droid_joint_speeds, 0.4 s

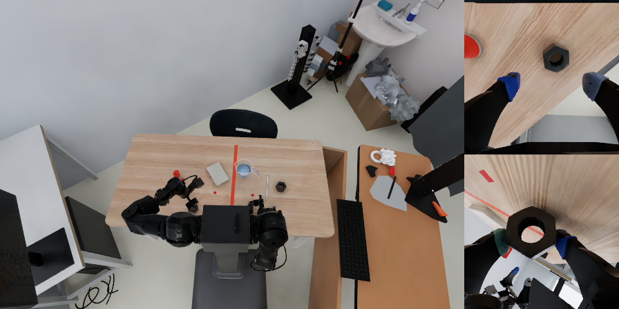R joints -14 1 18 85 76 -33 -55, 190 -106 37, 41 58 -70, -87 2 -50, 51. L joints -36 -66 61 105 -58 -15 62, 218 204 122, 3 -11 -99, -80 -60 4, 76. Camera -163 -38 1292, 47 3 -88, 2 -100 -2

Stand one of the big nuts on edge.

[0.02, -0.04, 0.06, -0.08, -0.05, 0.09, -0.05, 0.83, -0.06, 0.22, 0.19, 0.01, 0.42, -0.25, 0.18, 0.19]
